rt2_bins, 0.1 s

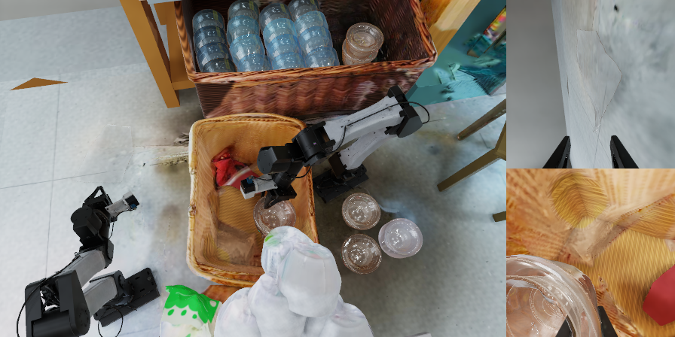R 0 -96 195, -18 55 -81, 96 -8 -28, 20. L 308 335 89, 90 -19 -40, -39 8 -92, 40. Camera -210 61 1079, 33 -18 -92, -48 -88 0

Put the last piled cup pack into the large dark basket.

0 136 122 139 130 133 114 255 128 128 128 128 128 128 148
